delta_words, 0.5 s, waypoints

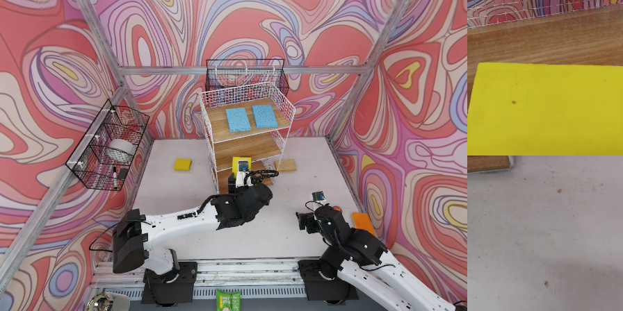R 295 731 313, -11 65 75, 99 0 15, 91. L 27 600 409, -3 25 97, 100 0 3, 59. Camera 884, 0 77 64, 100 0 0

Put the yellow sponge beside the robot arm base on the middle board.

R right 0 tipaway 0 open 1 L left 7 up 9 away 72 tipaway 6 ccw 8 tipright 1 close 39
